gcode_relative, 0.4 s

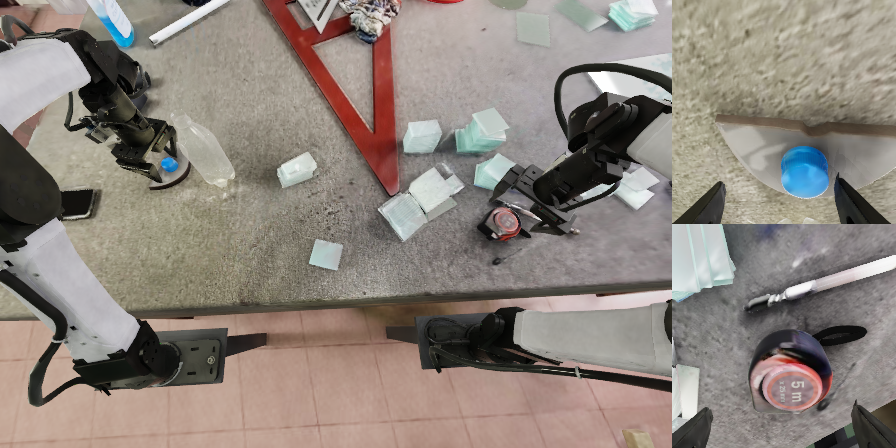R 242 -395 74, 0 1 -100, -72 -69 0, 91. L 403 348 43, -8 2 -100, 97 -24 -8, 69. Camera 45 -8 557, 36 -4 -93, -5 -100 2

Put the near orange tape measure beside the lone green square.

T1 G91 G1 X-1.0 Y-1.1 Z-19.8 A0.0 B-0.1 C0.7 S91.3
T2 G91 G1 X1.6 Y-0.4 Z24.1 A0.2 B-0.4 C-0.2 S70.2
